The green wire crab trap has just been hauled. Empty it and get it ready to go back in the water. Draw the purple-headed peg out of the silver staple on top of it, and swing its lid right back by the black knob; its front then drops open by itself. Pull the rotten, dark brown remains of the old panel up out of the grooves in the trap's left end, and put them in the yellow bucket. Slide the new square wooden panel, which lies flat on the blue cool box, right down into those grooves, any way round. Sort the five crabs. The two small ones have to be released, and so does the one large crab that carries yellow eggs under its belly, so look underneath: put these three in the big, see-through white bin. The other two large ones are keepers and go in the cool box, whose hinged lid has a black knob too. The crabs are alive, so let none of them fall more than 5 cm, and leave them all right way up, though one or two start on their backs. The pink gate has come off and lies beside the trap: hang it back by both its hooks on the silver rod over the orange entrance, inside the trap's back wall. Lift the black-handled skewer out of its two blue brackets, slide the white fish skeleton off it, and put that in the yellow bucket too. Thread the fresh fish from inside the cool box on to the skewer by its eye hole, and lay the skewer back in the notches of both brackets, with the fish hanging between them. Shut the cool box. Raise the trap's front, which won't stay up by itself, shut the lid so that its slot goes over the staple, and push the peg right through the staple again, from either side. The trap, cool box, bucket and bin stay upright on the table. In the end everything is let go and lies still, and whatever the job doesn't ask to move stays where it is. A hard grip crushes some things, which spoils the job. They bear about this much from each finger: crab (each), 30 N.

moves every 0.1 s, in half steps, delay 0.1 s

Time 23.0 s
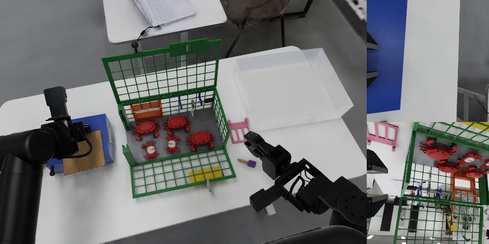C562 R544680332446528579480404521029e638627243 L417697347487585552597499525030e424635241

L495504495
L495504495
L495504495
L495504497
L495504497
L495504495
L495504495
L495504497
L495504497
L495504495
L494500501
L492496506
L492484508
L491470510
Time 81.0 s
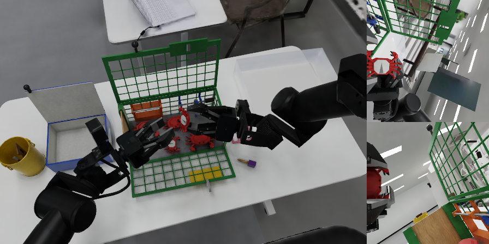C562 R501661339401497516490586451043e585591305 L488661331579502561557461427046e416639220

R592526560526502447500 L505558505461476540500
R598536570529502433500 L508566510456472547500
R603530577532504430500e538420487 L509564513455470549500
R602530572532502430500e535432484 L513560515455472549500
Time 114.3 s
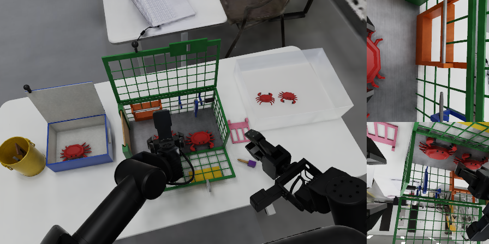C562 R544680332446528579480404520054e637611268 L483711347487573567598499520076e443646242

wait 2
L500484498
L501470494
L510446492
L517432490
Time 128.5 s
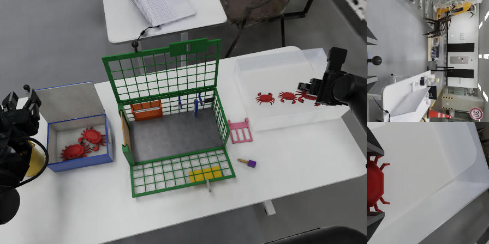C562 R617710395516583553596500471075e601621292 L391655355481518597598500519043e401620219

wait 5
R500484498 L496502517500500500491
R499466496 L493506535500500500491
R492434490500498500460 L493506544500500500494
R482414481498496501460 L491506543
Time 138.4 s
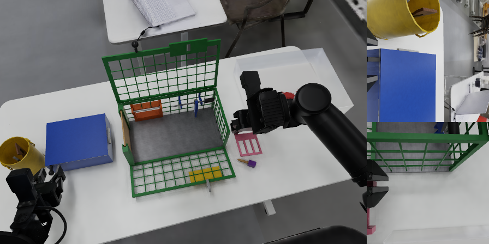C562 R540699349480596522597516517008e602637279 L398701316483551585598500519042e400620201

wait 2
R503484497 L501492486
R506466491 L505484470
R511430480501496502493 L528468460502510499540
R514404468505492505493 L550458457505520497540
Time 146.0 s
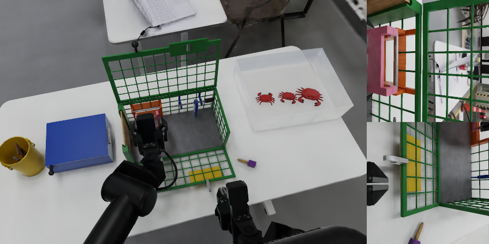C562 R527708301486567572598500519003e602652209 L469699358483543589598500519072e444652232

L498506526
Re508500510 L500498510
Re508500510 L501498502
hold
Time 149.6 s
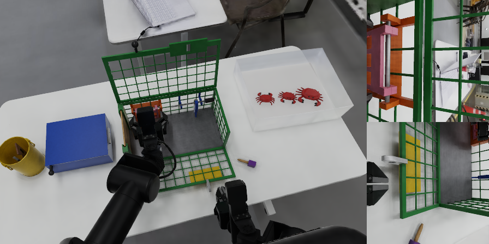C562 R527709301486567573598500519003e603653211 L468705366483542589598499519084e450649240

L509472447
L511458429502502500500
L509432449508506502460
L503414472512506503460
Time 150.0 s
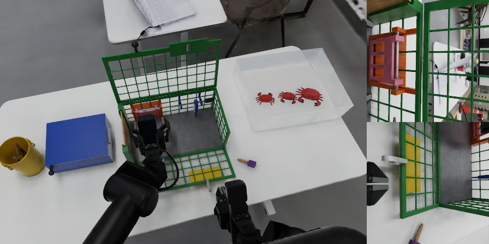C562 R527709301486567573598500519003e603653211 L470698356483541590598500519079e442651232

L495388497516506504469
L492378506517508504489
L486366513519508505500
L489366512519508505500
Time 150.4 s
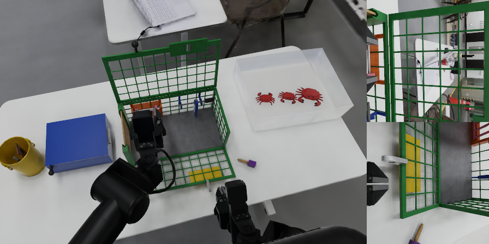C562 R527709301486567573598500519003e603653211 L470676354487531594599501513043e433648228

L489366512521508505500
L489368512521506505500
L488370514519506505500e479480509
L490372514519508505500e483482512
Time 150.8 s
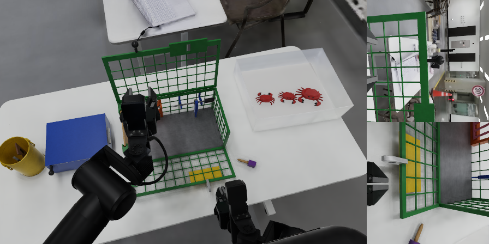C562 R527709301486567573598500519003e603653211 L469651356492518598600503508043e426643230

L488394538519506505500
L489418561517506504500
L492452558512504503500
L492476548508500502500
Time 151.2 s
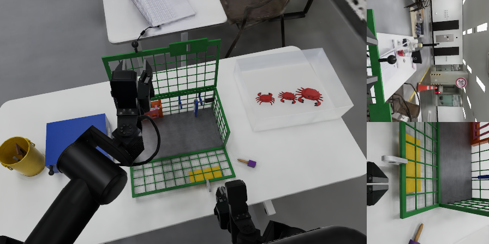C562 R527709301486567573598500519003e603653211 L468633364497506600600505503043e425640235

L498494526
L502498509
hold
hold
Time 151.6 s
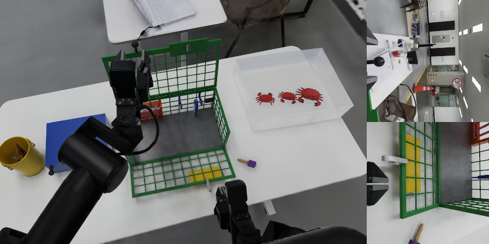C562 R527709301486567573598500519003e603653211 L467631369496504600600505504043e427639239

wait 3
R499506506 L500500510500502500491
R499514514 L499500520500502500491
R494518525 L498500534500500500494
R494520533 L500500543
R494510533 L501500539
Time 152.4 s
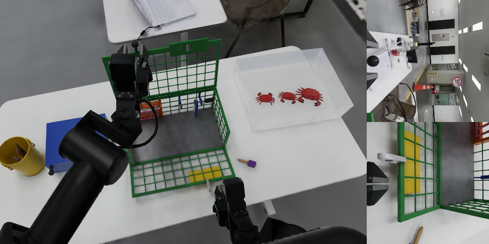C562 R526712304486568572598500520003e601654213 L467631374497504600600505502035e429638242

R495502528e499506531 L501500531498500501500
R496500516e505504522 L501500515498500501466
R500500508 L499498504500500500466
L500502500500500500478
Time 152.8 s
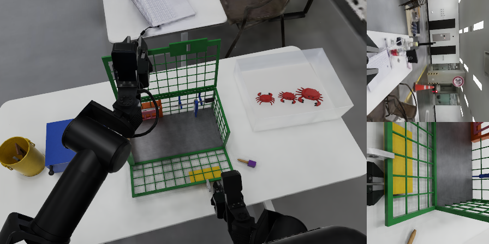C562 R525713308486567572598500519003e600655218 L468631379497504600600506502020e431637246

L500502500500500500483
L500502500500500500483
L500502500500500500483
R498482508512500503500
R496468516520500503500
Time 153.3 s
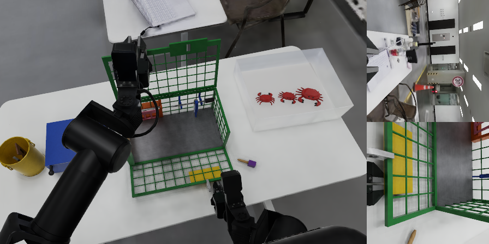C562 R525712309486566574598500519003e601655218 L467631379497504600600506502018e432637246

R492456523524500504500
R490442533527500507500
R489444547529500507500
R488450557530498505500
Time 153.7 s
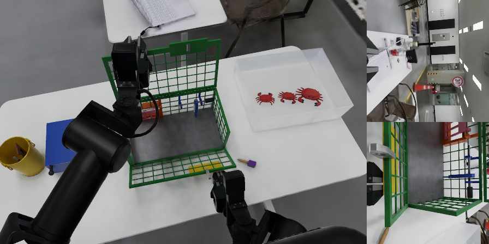C562 R524703314484553584598500519003e602655218 L467631379497504600600506502018e432637246

R486464565530500505500e488508540
R485474568530500505500
R487488554520498503500
R490496539514500503500
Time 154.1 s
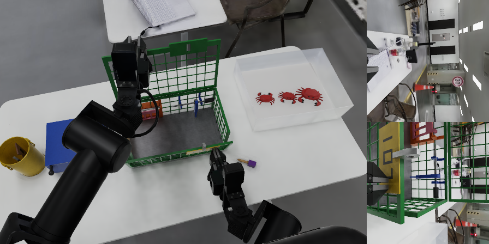C562 R522695329482530594598500519003e599656225 L467631379497504600600506502018e432637246

R493498519508500502500
R497502503
hold
hold
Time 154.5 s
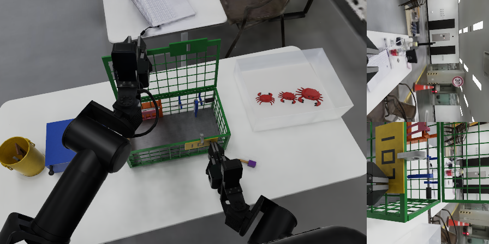C562 R521694332482526595598500519003e597657227 L467631379497504600600506502018e432637246

L502498484498500500490
L506496468496500499490
L511496439492500498490
L515496415490500498490
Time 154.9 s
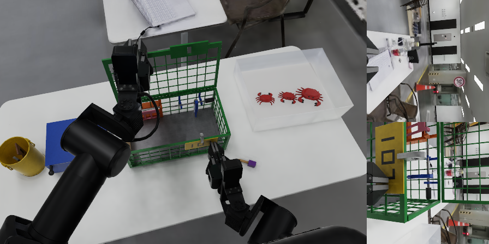C562 R521694332482526595598500519003e597657227 L468631374497506600600505503018e429638243

L517506405490502498490
L518514403490502498490
L517526405490500498490
L517534407492500500490e489524436
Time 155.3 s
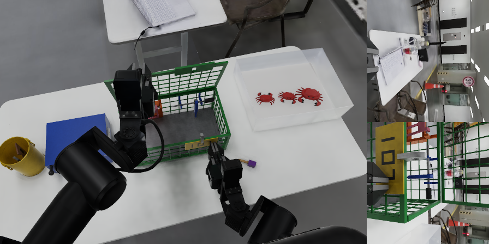C562 R521694332482526595598500519003e597657227 L472632358497513599600504502018e424640234

L515544413490500500490e492522432
L515552415490500498490
L513560423490500498490
L512566427490500498490
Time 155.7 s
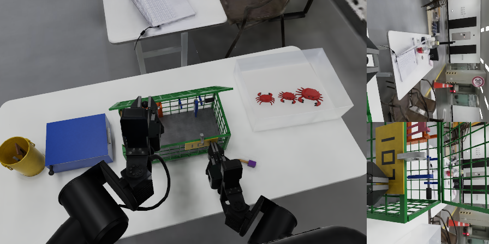C562 R521694332482526595598500519003e597657227 L475643338497521598600503502018e422644220

L510574434490500498490
L509580440490500498490
L508586450488500497490
L506592458488500499490
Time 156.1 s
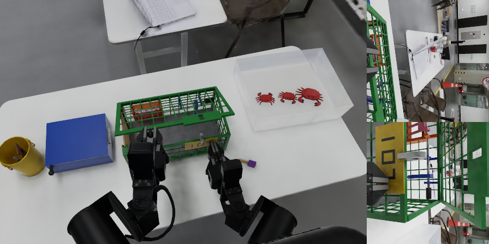C562 R521694332482526595598500519003e597657227 L478659326498528596600501502018e421646209

L505594470488500499490e519514464
L503594478488500499490e524516469
L500570490492500498490
L499550498
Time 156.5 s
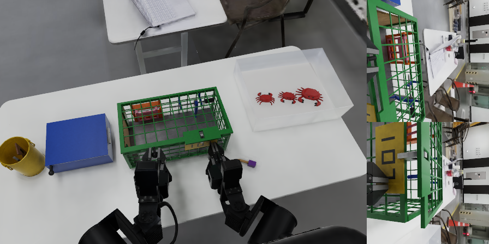C562 R521694332482526595598500519003e597657227 L479677320498536593600501501018e424648202

L498534500496500499490
L498524501
L500510502498500500525
L498508501498500500525
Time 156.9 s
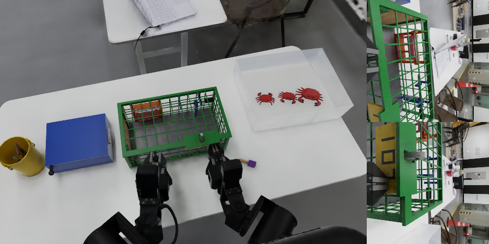C562 R521694332482526595598500519003e597657227 L479683320499537593600500501019e426649202

L498502501500500500521
L500496502502498500506
L500496502
L500496502
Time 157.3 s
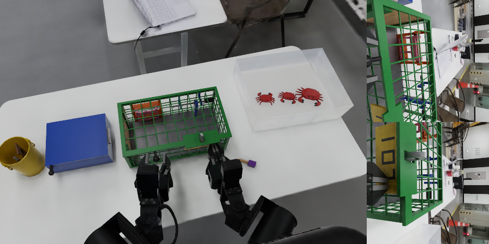C562 R521694332482526595598500519003e597657227 L479685320499538592600500502042e426649201

L498496501
L498496501
L500496502
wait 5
R503496486 L499494485
R505494472 L501488471
R527496455493488494533 L500482442
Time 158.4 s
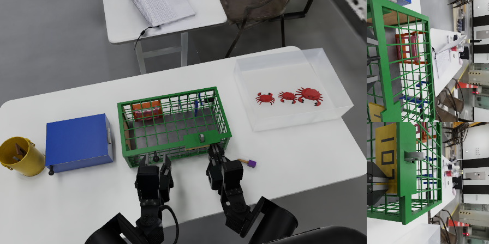C562 R521693331481526595598500519003e600656227 L479683318498537593600500502042e425649200

R548496446486476488533 L499472419
R578502468480460481523 L501480430
R589508491475446477507 L502488451
R607506510476442473500 L502496476
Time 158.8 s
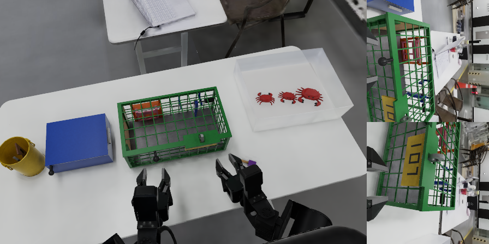C562 R531695321462541583590496543035e619646227 L479678306498537593600500502042e421645193

R609506510476438471500 L500502490
R608510512476440471500 L501504496
R605510516478444472500 L501504496
R575524521481452475500 L501502496
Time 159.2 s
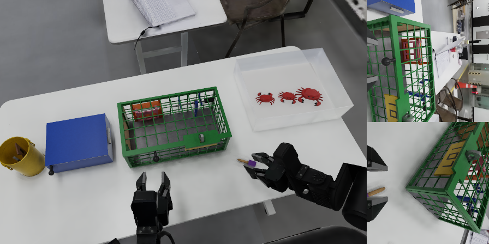C562 R551698320440564548560495580036e640624242 L479677304498537593600500502042e420644192

R548534524483458477500 L501504496
R512534517487472486500
R493528521493484494500
R489516510496492499500
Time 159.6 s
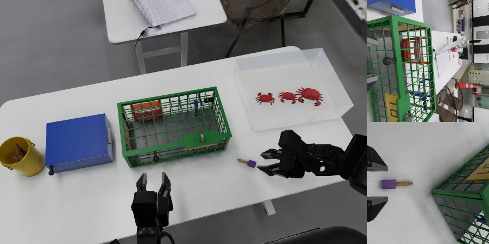C562 R559705322440576523535499594036e640620251 L479677304498537593600500502042e420644191

R496504509
R501498506
hold
hold
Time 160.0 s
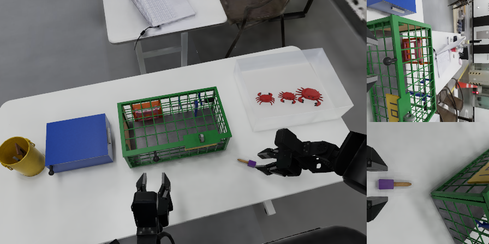C562 R558707323440577521533500594036e638623252 L479678304498538593600500502042e420644191

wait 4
R489514503500502500500
R480528505
R474534506
R475532508
R484518506500502500464
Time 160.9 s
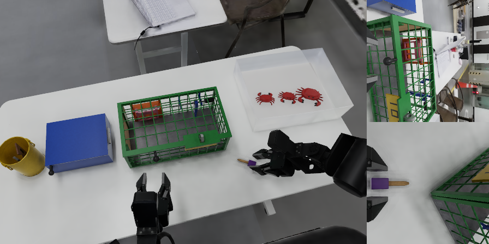C562 R554712325440577522534500594036e635627253 L479678304498538593600500502042e420644191

R496504501500502500464
R501500502502500500476
R500500500502500500484
R502500500500500500484
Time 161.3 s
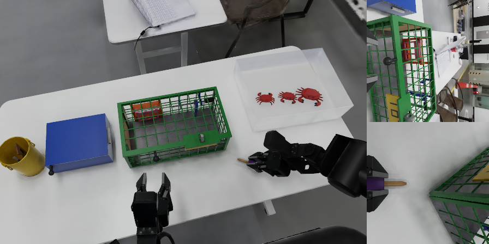C562 R553713325440577522534500594017e633629253 L479678304498538593600500502042e420644191

R500500500500500500484
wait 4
R500480500
R500462500
R499424504
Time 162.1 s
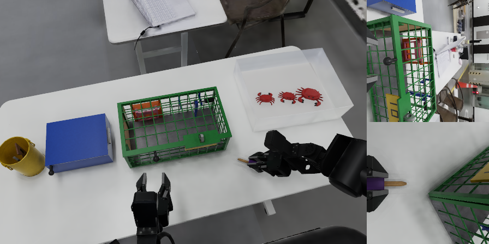C562 R553711325440577522534500594017e634628253 L479678304498538593600500502042e420644191

R497394503500498500490
R481376518502482500490
R465376526502468499490
R439394549504450501490
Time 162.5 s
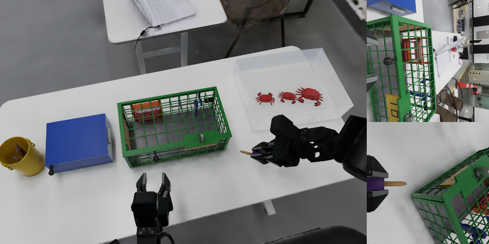C562 R551691326438577515526502596017e637620258 L479678304498538593600500502042e420644191

R417416560504434501490
R403456550503446503490
R398480537503462503490
R423508510500480500490
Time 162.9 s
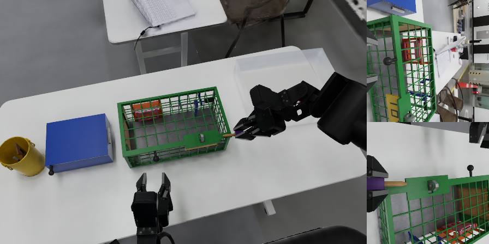C562 R537677334436577494490500600017e627623272 L479678304498538593600500502042e420644191

R449514500500494500490
R478514497
R492506498
hold
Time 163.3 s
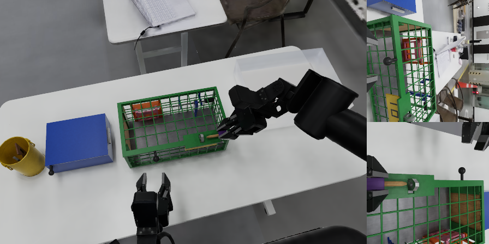C562 R525679335437577488481500598017e617626278 L479678304498538593600500502042e420644191

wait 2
R494502499
R488502499500500502490
R482500498
R482500498
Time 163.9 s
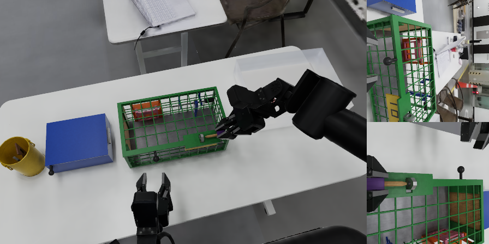C562 R524679335436576488481500598017e616627279 L479678304498538593600500502042e420644191

R479500495
R477500494
R475500494
R473498493
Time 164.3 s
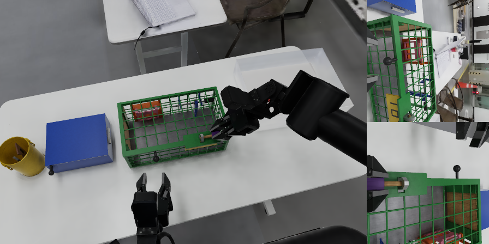C562 R520680334436576488482500598017e614628280 L479678304498538593600500502042e420644191

R475498494
R475498494
R484498496502498500520
R493498496502498500520
